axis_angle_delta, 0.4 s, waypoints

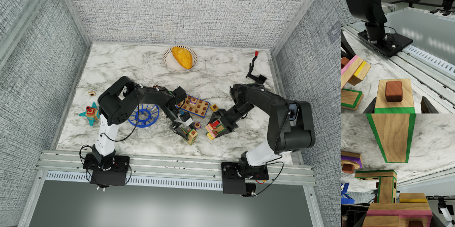R 158 -165 90, -36 59 -72, -84 -54 -3, 63. L 129 -62 89, -68 -68 -27, -70 71 -3, 46. Camera -173 11 865, 46 3 -89, 6 -100 0

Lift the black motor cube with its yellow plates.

right position: 0.0 0.0 0.0; gripper: 2.1
left position: 7.4 6.2 1.6; rotation: 0.87 0.33 0.37 25.5; gripper: 4.6
